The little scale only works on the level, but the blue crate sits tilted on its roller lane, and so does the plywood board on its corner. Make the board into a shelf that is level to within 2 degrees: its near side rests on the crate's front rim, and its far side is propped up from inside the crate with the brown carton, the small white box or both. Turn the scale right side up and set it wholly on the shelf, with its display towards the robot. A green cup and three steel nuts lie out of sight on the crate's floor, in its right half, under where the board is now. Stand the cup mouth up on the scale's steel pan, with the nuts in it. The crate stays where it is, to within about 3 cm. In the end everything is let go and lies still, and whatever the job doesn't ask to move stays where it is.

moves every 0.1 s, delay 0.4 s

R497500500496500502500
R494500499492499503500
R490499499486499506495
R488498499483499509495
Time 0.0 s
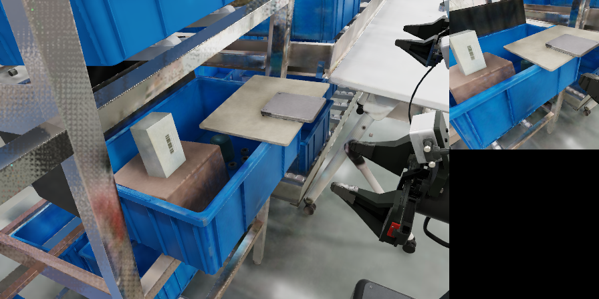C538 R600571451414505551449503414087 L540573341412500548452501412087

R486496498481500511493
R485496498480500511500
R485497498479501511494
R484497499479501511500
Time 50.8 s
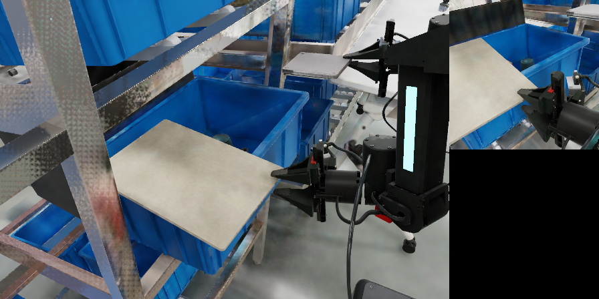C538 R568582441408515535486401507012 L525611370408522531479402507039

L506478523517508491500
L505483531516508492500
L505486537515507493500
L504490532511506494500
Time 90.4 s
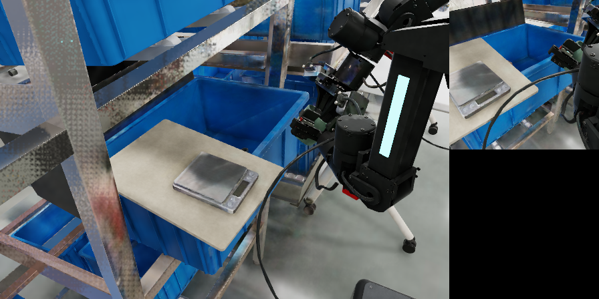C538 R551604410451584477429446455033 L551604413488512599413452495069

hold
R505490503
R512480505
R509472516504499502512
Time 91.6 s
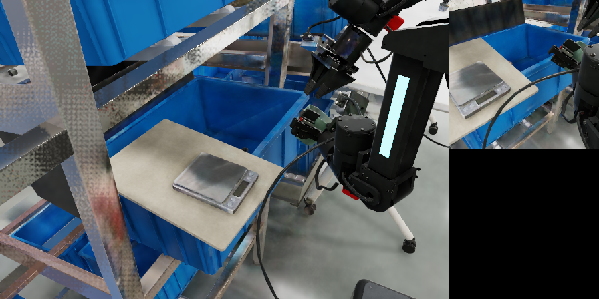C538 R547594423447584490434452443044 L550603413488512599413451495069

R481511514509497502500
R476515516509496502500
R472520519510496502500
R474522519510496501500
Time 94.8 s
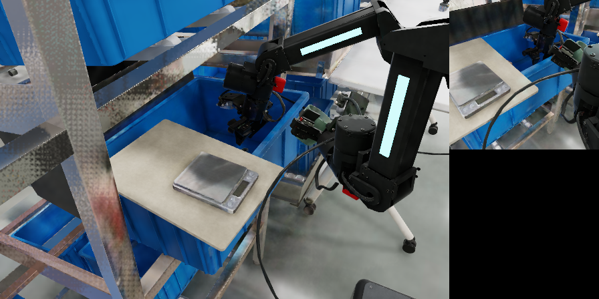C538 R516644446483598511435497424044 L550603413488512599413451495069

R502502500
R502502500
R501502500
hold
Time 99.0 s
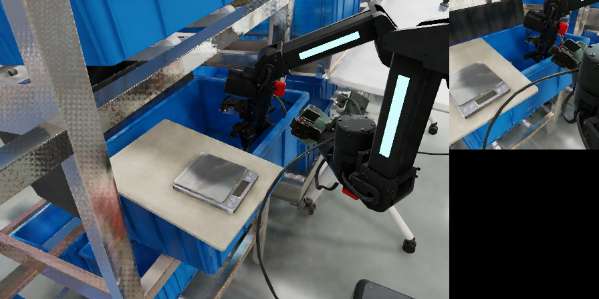C538 R518647445486599510434498425026 L550603413488512599413451495069

R497495502
R499498501
R499498501
hold
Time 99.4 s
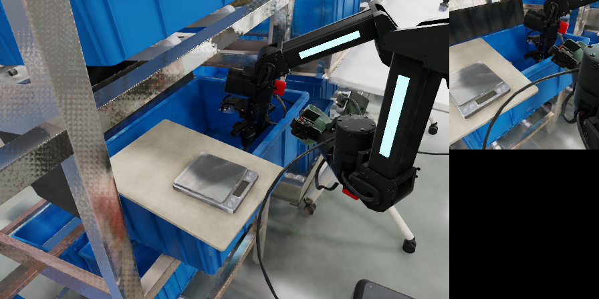C538 R517645445485598510434498425026 L550603413488512599413451495069

hold
hold
R499497500500499502500
R498494499501499505500
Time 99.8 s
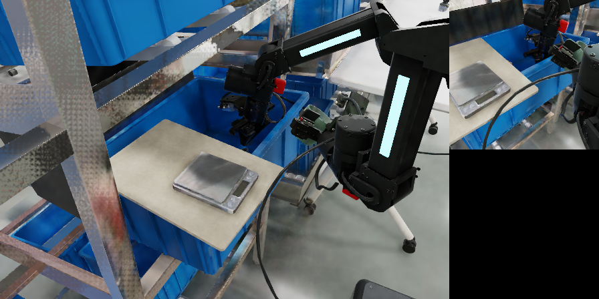C538 R517645446484598511434498425026 L550603413488512599413451495069

R495488499502499510500
R491483499502499514500
R488478500502498517500
R488475500503498519500
R490472499502498520500
R491469498502498520500
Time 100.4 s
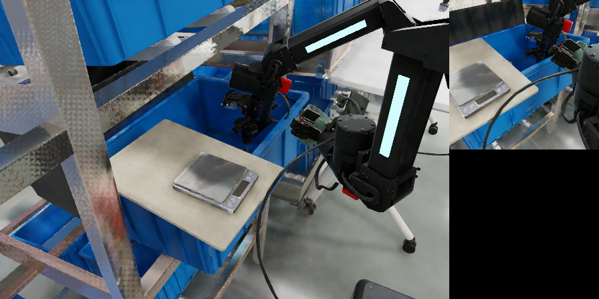C538 R517641445476596512435493425026 L550603413488512599413451495069

R496464497500498519500
R501459496499499517500
R507458495497500513500
R512459494495500510500
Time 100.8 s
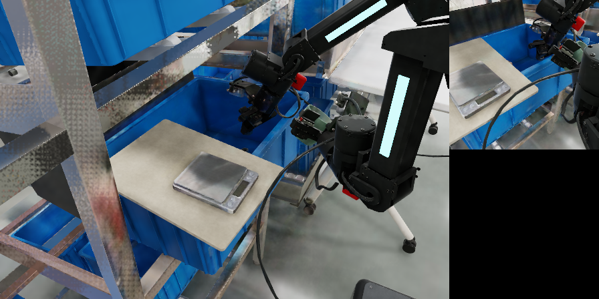C538 R516632445456588515439482423026 L550603413488512599413451495069

R522461489492501506500
R529460485490502504500
R534463481488503501500
R538466478486504499500
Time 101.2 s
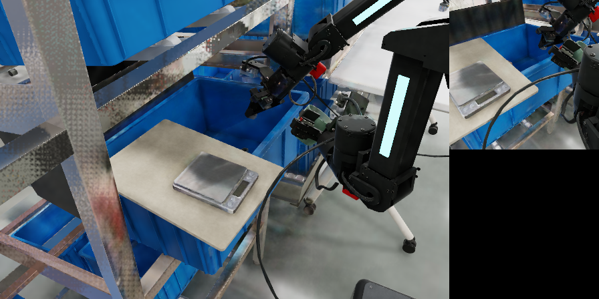C538 R519617443442581513443471423026 L550603413488512599413451495069

R537475478486503497500
R533481478487503497500
R530485478487503497500
R520490484491502498500
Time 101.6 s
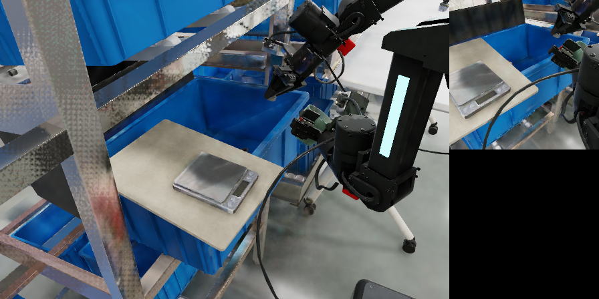C538 R532602437441580505441461430026 L550603413488512599413451495069

R519492481490502498500
R523494475488503497500
R527493469486503496500
R517495479490502498500
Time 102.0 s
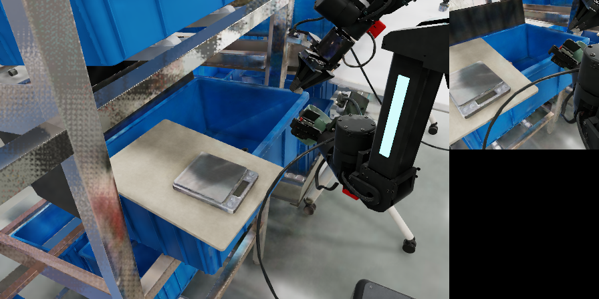C538 R544595430444583495436454438026 L550603413488512599413451495069

R512504476490502497500
R511511471489503497500
R509510470489502497500
R499511480492502500500
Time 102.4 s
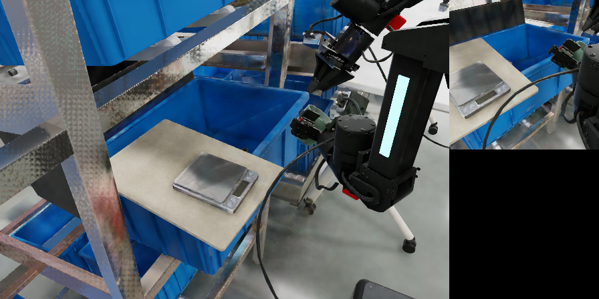C538 R552593422447584487433449446026 L550603413488512599413451495069

R490514489496502501500
R487518492
R487518494
R490510497499500502514
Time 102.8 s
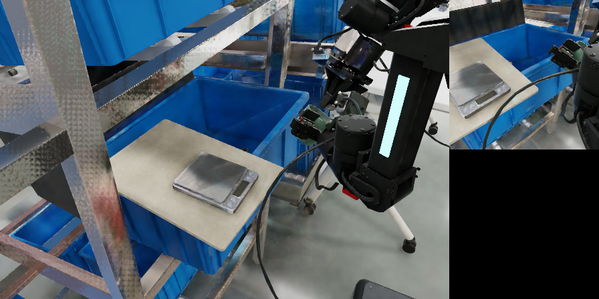C538 R555597413451584479429447453026 L550603413488512599413451495069

R494503499499500502508
R497499499
hold
hold
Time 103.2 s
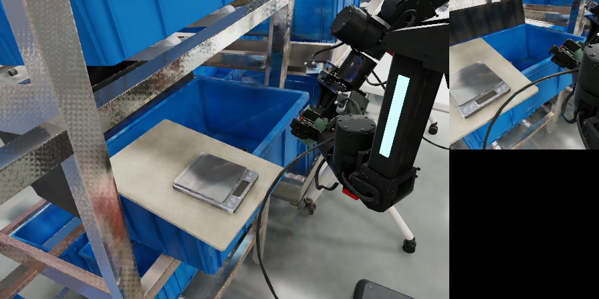C538 R551604411451584478429447454030 L550603413488512599413451495069

hold
hold
R506491502
R513482505
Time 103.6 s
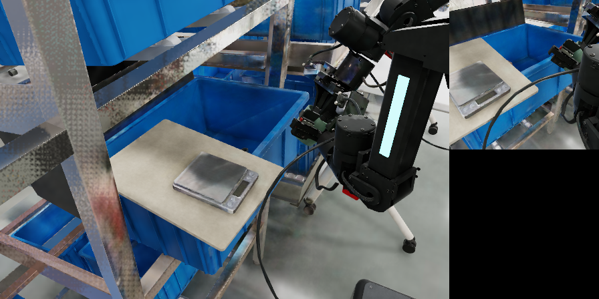C538 R551604410450584478429446455034 L551603413488512599413451495069

R508473517505500501510
R501471527510498502510
R488482533514497502507
R480493533515497503500
R476502530515497503500
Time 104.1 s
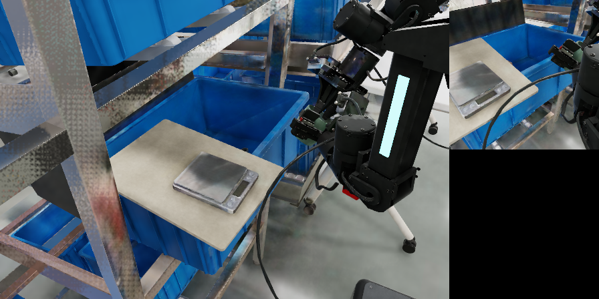C538 R553598413449583479429445455038 L551603413488512599413451495069

R475507528515498503500
R471509527514498504500
R470512526514498504500
R479506518510499503500
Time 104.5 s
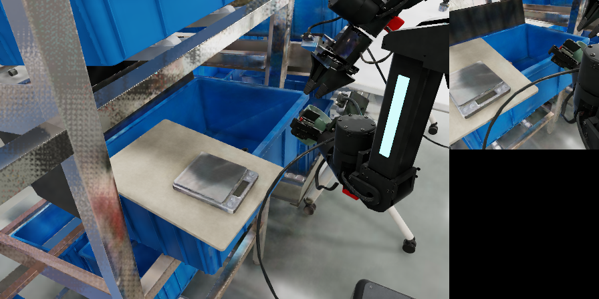C538 R547595424447584491432452445045 L551603413488512599413451495069

R479507517510499503500
R474511519510499503500
R472516522511499503500
R474518522511500502500
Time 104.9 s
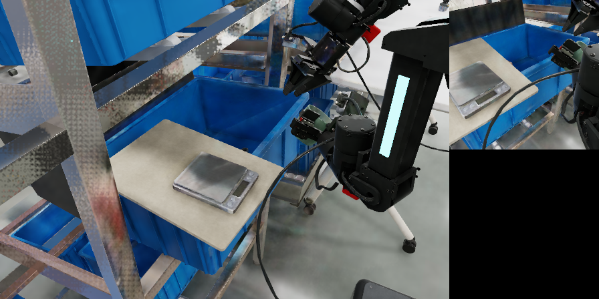C538 R538599432444583502435458437045 L551603413488512599413451495069

R472518521512501502500
R475517519511501501500
R477520518510502500500
R477523517509502499500
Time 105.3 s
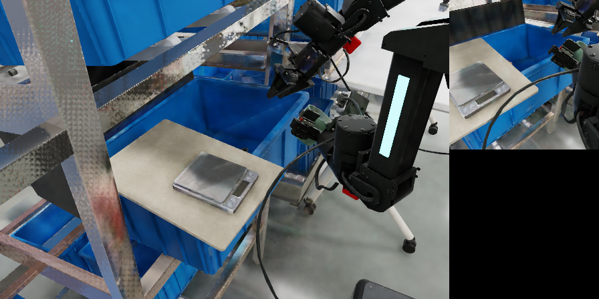C538 R527607440442581513436465431045 L551603413488512599413451495069

R482519513507502499500
R486523510506503497500
R485527510506505495500
R491523508504504495500
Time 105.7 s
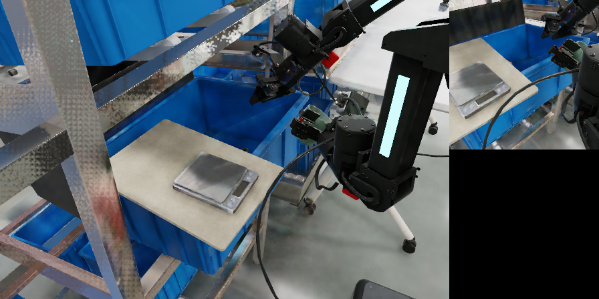C538 R520614445443579522435472429045 L551603413488512599413451495069

R497527508503506492500
R496529509502509490500
R500535509501511487500
R507534508500511486500
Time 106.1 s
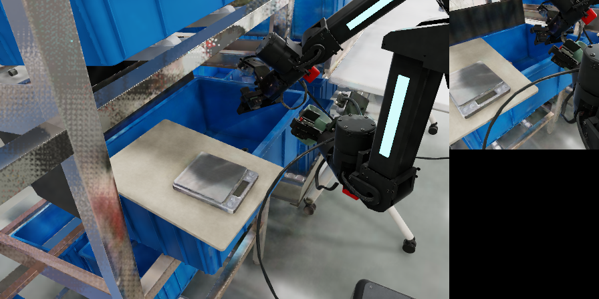C538 R515624448448580529431481430045 L551603413488512599413451495069

R508522506500508490500
R508517507500507491500
R506515507500506492500
R507516508500506492500
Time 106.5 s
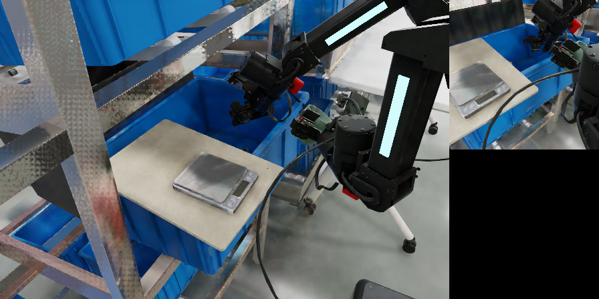C538 R513634451462586535422491438045 L551603413488512599413451495069

R509515507500506492500
R508512507500505494500
R507510506500504495500
R506509506500504495500
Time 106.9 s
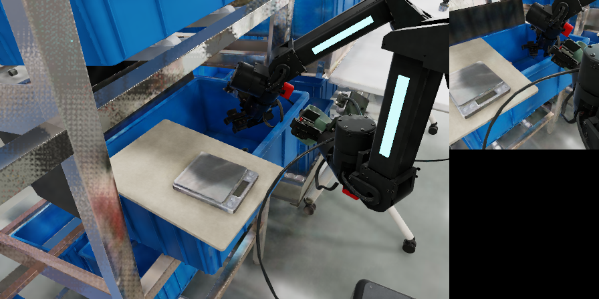C538 R514640453472589536418497443045 L551603413488512599413451495069

R506509506500504495500
R508510506501503495500
R507508505501503495500
R505505504501502497500
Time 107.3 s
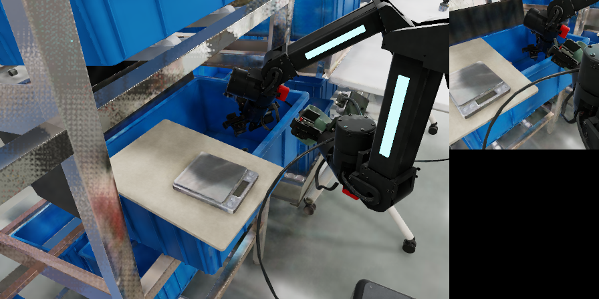C538 R515643454478591536415501447045 L551603413488512599413451495069

R505502503
R504502502
R502500502
R501499503
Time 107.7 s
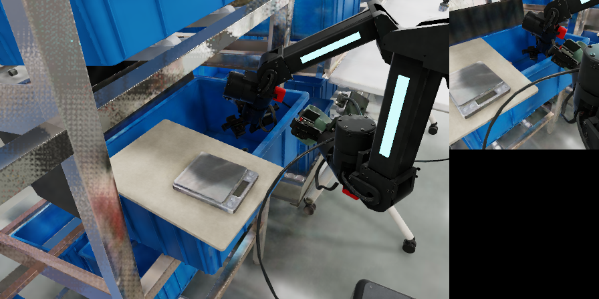C538 R516645455482591537414504449045 L551603413488512599413451495069

R501499502
R502500501
hold
hold
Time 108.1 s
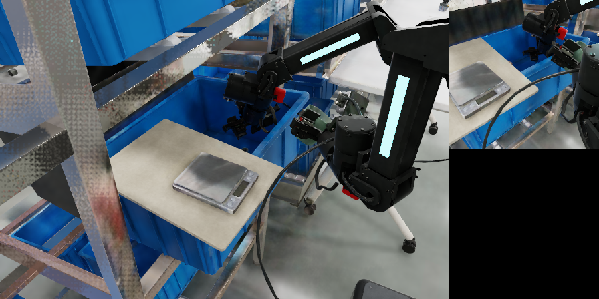C538 R516646456483591537414505449045 L551603413488512599413451495069

hold
R500510501
R500519502
R500530503
R500535503
R498529502
R498521501
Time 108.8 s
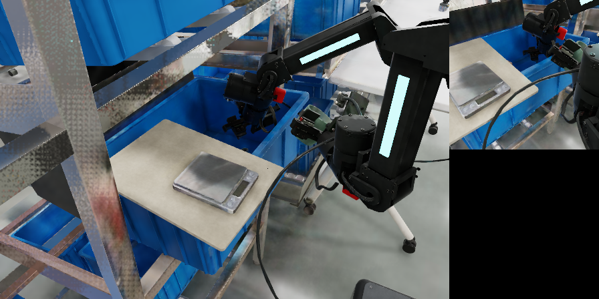C538 R516648456483591538414505450045 L551603413488512599413451495069

R497514501
R497512500
R499510500
R500509500
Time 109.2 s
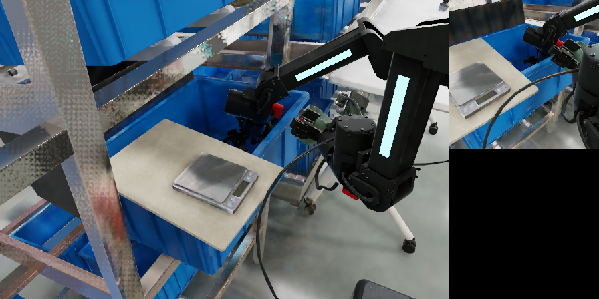C538 R517659457485591538413506450045 L551603413488512599413451495069

R499505500
R499503500
R499503500500499500494
R500503500500499500494
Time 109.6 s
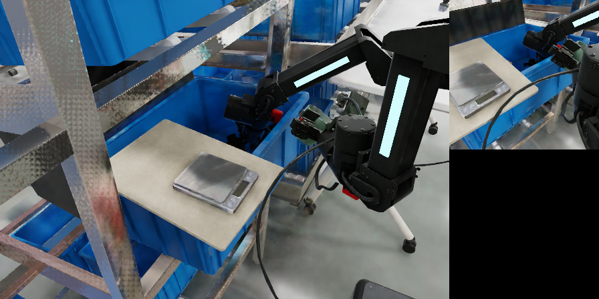C538 R517662457484591538413505450045 L551603413488512599413451495069

R500503499500499500488
R500503499500499500488
R501502499499500499488
R501502499499500499488
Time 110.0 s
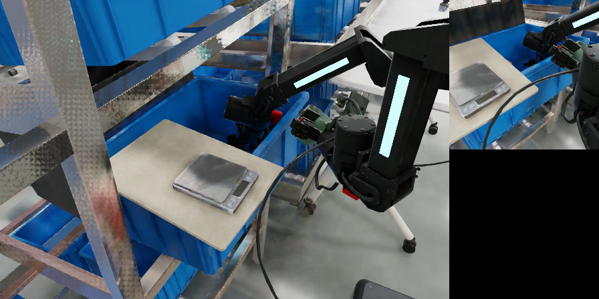C538 R516662457484591538413505450040 L551603413488512599413451495069

R501502499499500499488
R501502499499500500494
R501502499499500500494
R501491498499500500494
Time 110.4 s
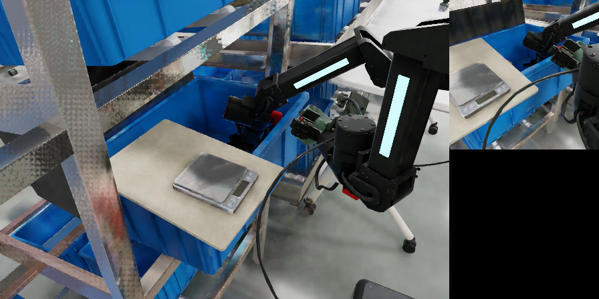C538 R516662457484591538414505450027 L551603413488512599413451495069

R501481497499500499504
R500469497
R497460498
R496459499
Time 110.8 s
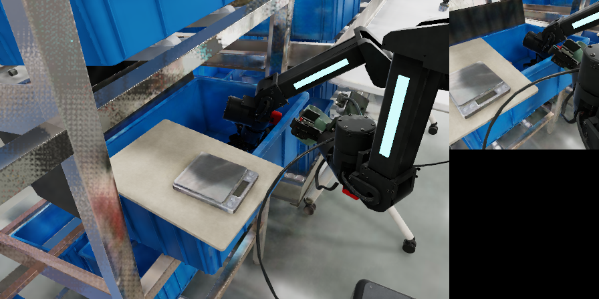C538 R516662457483591538414505450026 L551603413488512599413451495069

R496464498
R498478499
R499489499
R499494500
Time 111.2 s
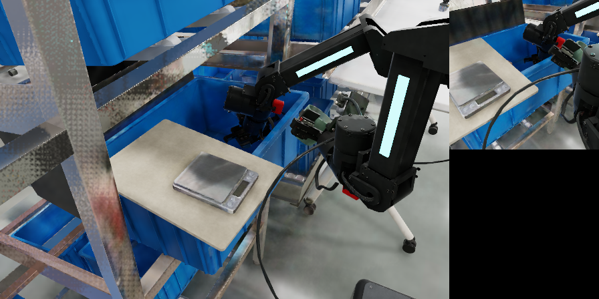C538 R517651456485592536414506450026 L551603413488512599413451495069

R498494500
R496493501
R496492501
R496493501
